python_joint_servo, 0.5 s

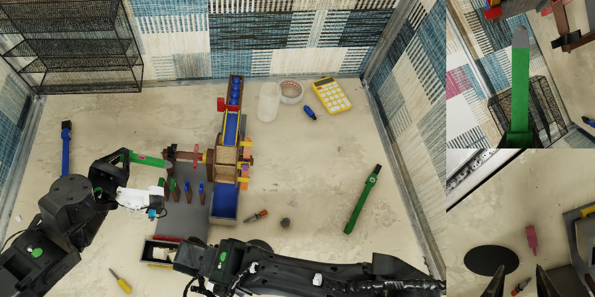R joints 70 91 59 -55 10 -77, 123 -58 62, 17 -2 -99, 54 84 7, 33. L joints -36 58 45 -6 -21 105, 324 152 269, 92 -22 -32, -20 42 -88, 20. Camera 19 -46 827, 49 -2 -87, -5 -100 -1
right.servo_j([1.218, 1.585, 1.022, -0.959, 0.177, -1.351])
right.gripper.move(0.033)
left.servo_j([-0.620, 1.007, 0.783, -0.105, -0.370, 1.824])
left.gripper.move(0.020)

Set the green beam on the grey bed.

right.servo_j([1.108, 1.362, 0.868, -0.958, 0.216, -1.020])
left.gripper.move(0.000)
